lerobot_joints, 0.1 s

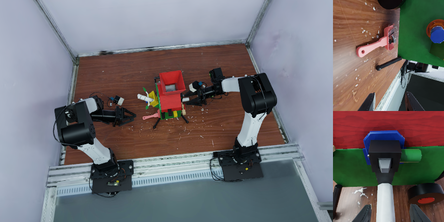R joints 9 108 54 -17 -68 -69, 309 -96 71, -3 93 -37, 100 3 -2, 44. L joints 11 95 44 -56 63 18, 224 196 84, 4 -91 -42, 3 -42 91, 34. Camera -199 45 936, 46 -2 -89, -9 -100 -2
{"right_j1.pos": 9.3, "right_j2.pos": 108.2, "right_j3.pos": 54.3, "right_j4.pos": -17.3, "right_j5.pos": -67.6, "right_j6.pos": -68.9, "right_grip.pos": 50, "left_j1.pos": 10.9, "left_j2.pos": 95.3, "left_j3.pos": 43.9, "left_j4.pos": -56.0, "left_j5.pos": 63.1, "left_j6.pos": 18.4, "left_grip.pos": 39}

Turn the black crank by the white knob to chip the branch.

{"right_j1.pos": 9.4, "right_j2.pos": 107.9, "right_j3.pos": 54.1, "right_j4.pos": -16.5, "right_j5.pos": -69.1, "right_j6.pos": -68.8, "right_grip.pos": 50, "left_j1.pos": 10.9, "left_j2.pos": 95.3, "left_j3.pos": 43.9, "left_j4.pos": -56.0, "left_j5.pos": 63.1, "left_j6.pos": 18.4, "left_grip.pos": 39}
